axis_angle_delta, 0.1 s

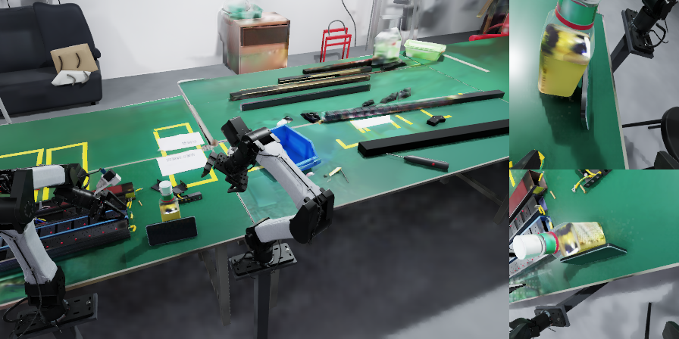R 139 -205 252, 41 46 -79, -31 -74 -59, 94. L 219 97 146, -22 -84 -50, -93 3 36, 80. Camera -720 -31 938, 76 -26 -59, -32 -95 1

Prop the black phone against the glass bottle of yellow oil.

done
